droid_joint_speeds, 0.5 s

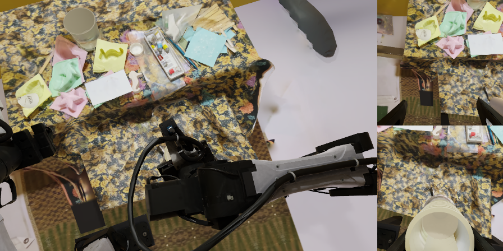R joints 80 107 115 -86 33 66, 153 48 270, 56 10 -82, 18 -98 1, 68. L joints 10 75 97 -81 6 8, 281 341 331, 54 0 -84, 0 -100 0, 89. Camera 68 59 848, 24 -9 -97, -33 -94 0

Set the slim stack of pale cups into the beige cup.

[0.00, 0.00, 0.00, 0.00, 0.00, 0.00, 0.31, 0.08, 0.05, 0.07, -0.09, 0.02, 0.05, 0.02]
